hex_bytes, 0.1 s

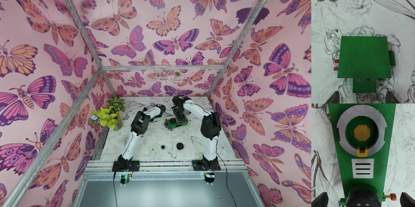R 200 778 474, -1 100 1, 26 1 -97, 91. L -87 851 539, -63 71 32, 42 -3 91, 56. Camera 889, 0 76 65, 100 0 0

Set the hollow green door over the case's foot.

800800800800800800000803800826800800800638
